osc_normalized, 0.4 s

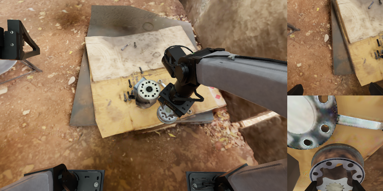R 246 -87 50, -7 15 -99, -65 -76 -7, 47. L 274 285 321, 48 0 -88, 1 -100 0, 92. Camera 56 0 547, 44 2 -90, 1 -100 -1

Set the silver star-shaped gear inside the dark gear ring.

[-0.001, 0.000, 0.003, 0.000, 0.000, 0.000, 0.29, 0.000, 0.000, 0.000, 0.000, 0.000, 0.000, -1.00]
